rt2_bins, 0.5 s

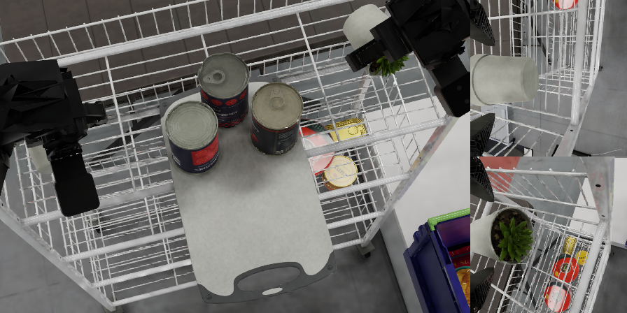R 601 -296 92, 36 -9 -93, -25 95 -19, 91. L 596 227 86, 27 20 -94, -8 98 19, 91. Camera 153 70 1093, 31 -9 -95, -28 -96 0

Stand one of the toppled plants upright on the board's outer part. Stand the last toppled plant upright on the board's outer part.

0 134 127 111 128 129 130 0 133 131 111 128 128 128 1
